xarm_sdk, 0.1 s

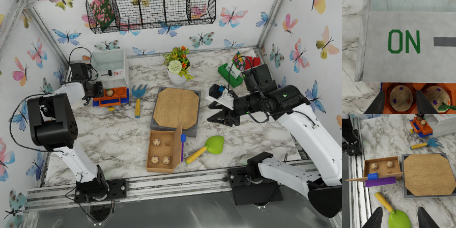R 168 -136 264, 22 73 -65, 95 -30 -1, 49. L 453 342 88, 58 2 -82, 3 -100 0, 43. Camera -170 22 860, 51 -3 -86, -9 -100 -3
right.set_servo_cartesian([168.1, -135.9, 264.0, -179.4, -49.6, 72.3])
right.set_gripper_position(442)
left.set_servo_cartesian([452.9, 341.6, 88.0, 179.8, -35.4, 2.1])
left.set_gripper_position(389)

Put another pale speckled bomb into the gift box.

right.set_servo_cartesian([168.0, -135.9, 264.0, -179.6, -49.6, 72.3])
right.set_gripper_position(451)
left.set_servo_cartesian([448.9, 340.6, 73.0, 179.8, -33.9, 2.1])
left.set_gripper_position(385)
